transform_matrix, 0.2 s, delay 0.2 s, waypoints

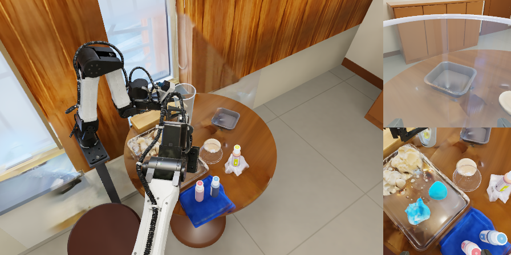R 202 -81 258, 47 52 -71, 74 -68 0, 57. L 383 216 109, 86 -50 -12, -51 -86 0, 76. Camera -37 -503 944, 35 54 -76, 84 -54 0
right matrix: 0.481 0.738 0.474 0.202 0.526 -0.675 0.517 -0.081 0.702 0.000 -0.712 0.258; gripper: 0.057
left matrix: 0.100 -0.508 0.855 0.383 -0.059 -0.861 -0.505 0.216 0.993 0.000 -0.116 0.109; gripper: 0.076

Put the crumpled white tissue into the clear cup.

right matrix: 0.473 0.743 0.474 0.202 0.525 -0.670 0.525 -0.081 0.707 0.001 -0.707 0.258; gripper: 0.056
left matrix: 0.094 -0.476 0.874 0.379 -0.046 -0.879 -0.474 0.220 0.995 0.005 -0.104 0.108; gripper: 0.067
